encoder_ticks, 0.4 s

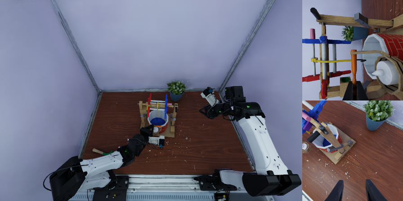R joints 2 76 88 -66 -23 -23, 313 -225 305, 52 41 -75, 56 -82 -6, 38. L joints -53 67 23 32 -24 80, 267 64 193, 87 -46 -19, -21 2 -98, 8. Camera -104 50 895, 64 3 -77, 1 -100 -3
2073,2915,3047,1302,1782,1790,38,1441,2813,2306,2408,1771,2960,8

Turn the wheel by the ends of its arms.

2108,2964,3037,1428,1602,1674,38,1439,2818,2311,2407,1772,2967,0
